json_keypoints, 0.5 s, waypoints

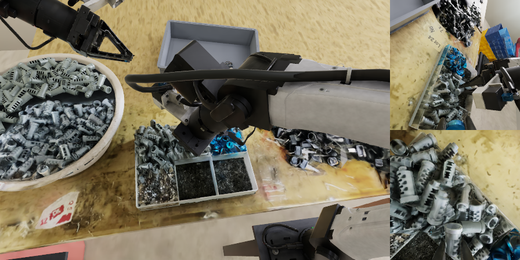R 241 -62 100, 26 27 -93, 73 -68 0, 13. L 372 49 215, -22 -84 -49, -62 -27 73, 16. Camera 19 -27 523, 49 -11 -87, -13 -99 6
{"right": {"points": [209.7, -94.6, 211.3, 228.5, -51.1, 99.9, 252.5, -73.6, 100.0]}, "left": {"points": [398.4, 150.2, 274.2, 360.5, 44.7, 228.0, 382.8, 54.2, 201.8]}}

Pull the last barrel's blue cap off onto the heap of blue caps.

{"right": {"points": [212.7, -92.2, 196.5, 232.5, -57.5, 82.9, 247.0, -71.4, 82.9]}, "left": {"points": [399.1, 150.2, 272.3, 365.9, 46.9, 219.9, 378.4, 52.3, 205.3]}}
